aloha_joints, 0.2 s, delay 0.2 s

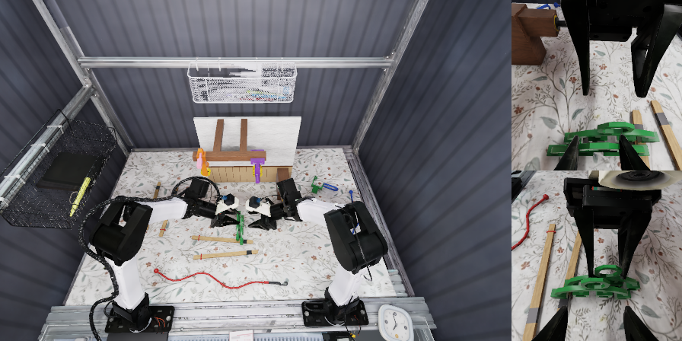R joints 21 100 51 -8 -51 -52, 300 -46 89, 4 85 -52, 100 -3 3, 49. L joints -24 110 59 -5 54 48, 316 11 72, -4 -87 -49, -100 2 3, 33. Camera -131 -53 891, 64 -2 -77, -2 -100 0
[-0.425, 1.928, 1.033, -0.084, 0.941, 0.839, 0.36, 0.372, 1.750, 0.893, -0.137, -0.896, -0.902, 0.54]

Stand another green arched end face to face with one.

[-0.399, 1.939, 1.046, -0.087, 0.941, 0.880, 0.00, 0.374, 1.757, 0.888, -0.134, -0.931, -0.891, 0.54]
